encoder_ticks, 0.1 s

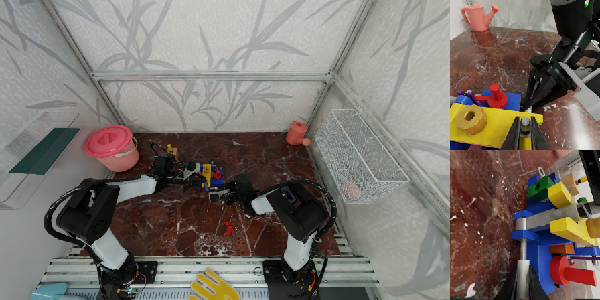R joints 32 107 35 39 -21 -68, 332 -28 32, 48 72 -50, 70 3 71, 12. L joints -19 104 51 12 58 34, 337 39 110, 11 -94 -34, -99 -13 3, 9. Camera -53 -57 797, 64 0 -77, 0 -100 0
2408,3269,2452,2494,1807,1270,12,1829,3228,2633,2184,2709,2434,9

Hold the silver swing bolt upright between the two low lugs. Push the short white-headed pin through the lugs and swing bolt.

2404,3277,2441,2522,1797,1279,9,1829,3228,2633,2184,2709,2434,0
